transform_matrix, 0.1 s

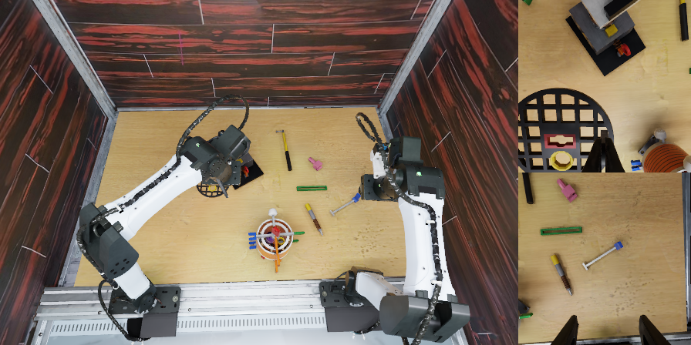R 237 -338 230, 38 -2 -93, -6 -100 0, 51. L 302 63 203, 35 -7 -93, -7 -100 5, 6. Camera -108 -8 936, 50 -3 -86, -3 -100 1
right matrix: 0.925 -0.060 0.375 0.237 -0.056 -0.998 -0.022 -0.338 0.376 -0.001 -0.927 0.230; gripper: 0.051
left matrix: 0.934 -0.073 0.349 0.302 -0.052 -0.996 -0.070 0.063 0.353 0.047 -0.935 0.203; gripper: 0.006

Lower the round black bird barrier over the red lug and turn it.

right matrix: 0.925 -0.060 0.376 0.237 -0.055 -0.998 -0.022 -0.338 0.377 0.000 -0.926 0.230; gripper: 0.052
left matrix: 0.924 -0.178 0.337 0.285 -0.148 -0.983 -0.113 0.033 0.351 0.054 -0.935 0.216; gripper: 0.000
